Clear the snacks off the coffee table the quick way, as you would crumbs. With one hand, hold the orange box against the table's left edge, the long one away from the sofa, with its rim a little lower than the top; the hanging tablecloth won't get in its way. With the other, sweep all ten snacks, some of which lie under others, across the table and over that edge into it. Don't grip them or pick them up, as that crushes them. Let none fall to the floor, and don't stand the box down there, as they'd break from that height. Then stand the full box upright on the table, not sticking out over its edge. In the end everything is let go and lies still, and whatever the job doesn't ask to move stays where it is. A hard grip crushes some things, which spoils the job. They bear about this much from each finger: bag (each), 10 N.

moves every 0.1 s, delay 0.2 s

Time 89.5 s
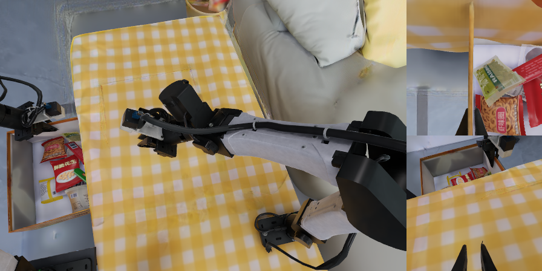C568 R473631293421562498499503600014 L397667314540591514530501405003

R527486506504497504500
R527486504504496504500
R530488504503496504500
R536488506503497504500
R527487504504497504500
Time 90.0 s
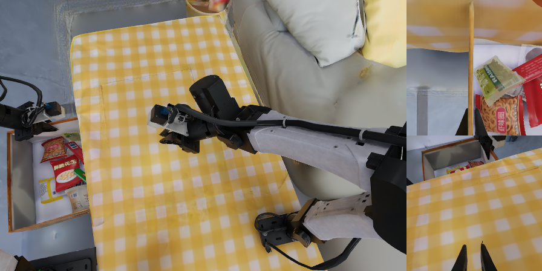C568 R487630296421561497500504600014 L397667314540591514530501405003

R521487502505496504500
R518488502504496504500
R518490503504497504500
R515490502504497504500
R512489500504497504500
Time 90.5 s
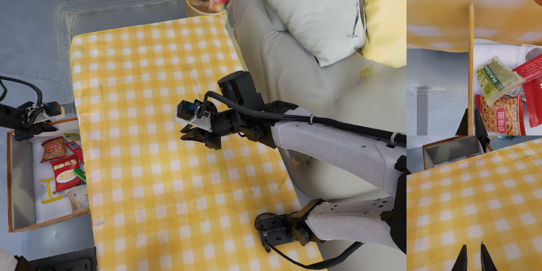C568 R500630299421561497500504600014 L397667314540591514530501405003

R509489500504497503500
R508489501504497503500
R507490501504498503500
R507490502504498503500
R507490501503498503500
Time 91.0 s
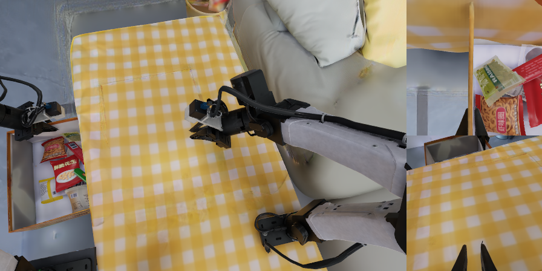C568 R505630300420561497499504600014 L397667314540591514530501405003

R505491500503498503500
R501490500503498503500
R499490499503498503500
R499490500503498502500
R499490500503499502500
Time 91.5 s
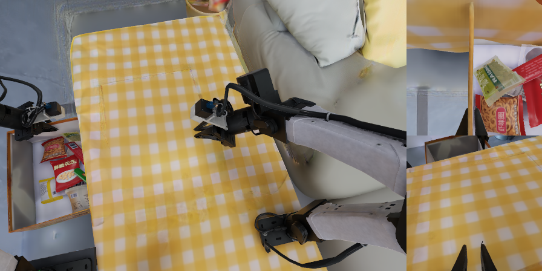C568 R508630300420560497498503600014 L397667314540591514530501405003

R499490501503499503500
R498491501503499502500
R499495501
R499497501
R499497501
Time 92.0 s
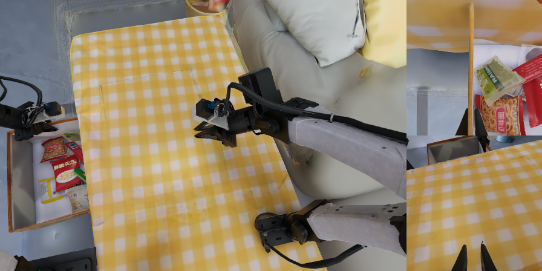C568 R508628300419559497497502600014 L397667314540591514530501405003

R499498501
R499498501
R499498501
R499498501
R499498501
R499498501
R499498501
R499499501
R499499502
R499499501
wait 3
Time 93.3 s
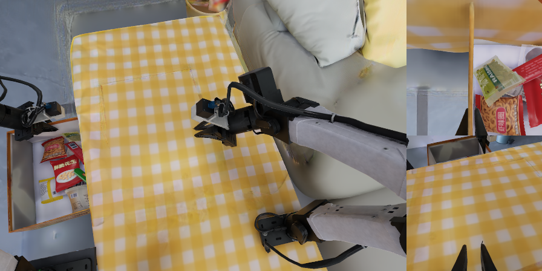C568 R508628300419559497497501600014 L397667314540591514530501405003

L496496499
L491491497
L488474496
L482458498
L482439503505502503498
L484429508508503504498
L487426507508504505498
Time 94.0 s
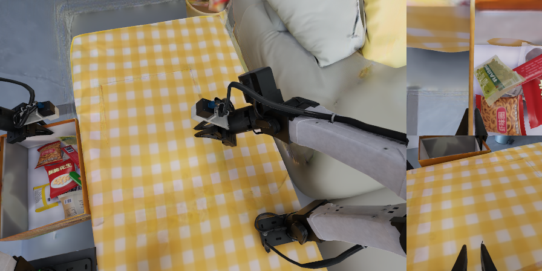C568 R508627300419559497497501600014 L397660309544589508532493405003

L488428505507504505498
L499437507506503505498
L509445510506503506498
L520467514506504507498
L530484517505506507498
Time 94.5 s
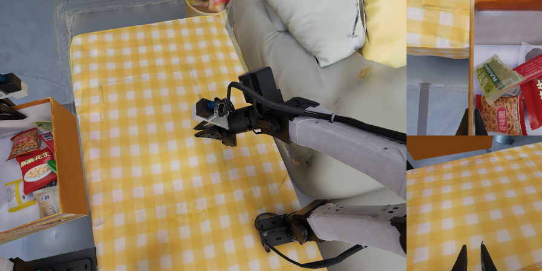C568 R508627300419559497497501600014 L397630309545588511534495406003

L535496518504505506498
L522503512503504505498
L522505509501503504498
L525504509501504505498
L531504514503504505498
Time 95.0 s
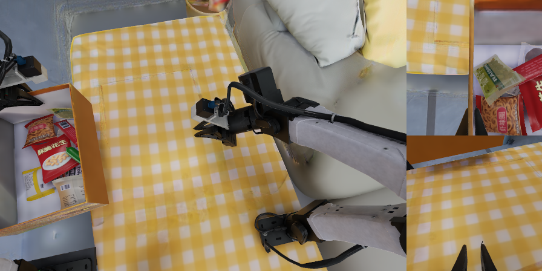C568 R508627300419559497497501600014 L411623315544589513533498406003

L524503510503505505498
L524503510502504505498
L525503511503503505498
L530503515504503506498
L524503511503504505498
